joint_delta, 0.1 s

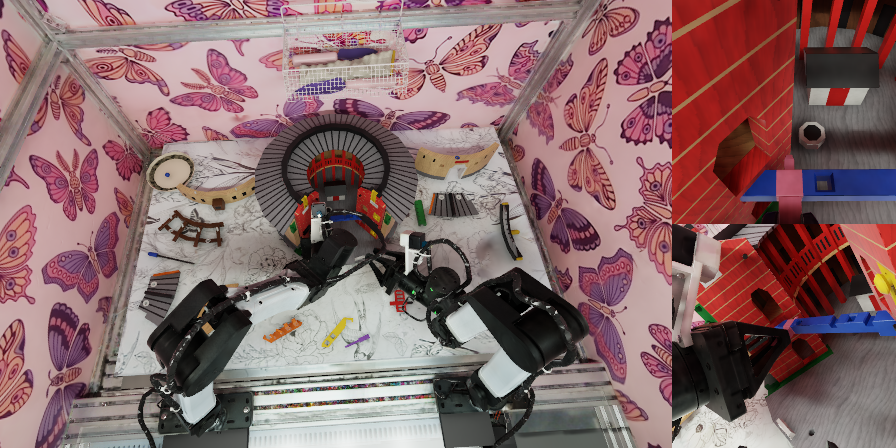R joints 26 103 13 83 -20 31, 305 -92 115, 69 71 -13, 54 -63 -57, 33. L joints -48 113 62 11 -41 -29, 400 30 90, 87 2 -50, 3 -100 1, 9. Camera 25 7 869, 44 -2 -90, -6 -100 -1

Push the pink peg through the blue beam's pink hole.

R500500500500500500501 L500501501500500500513
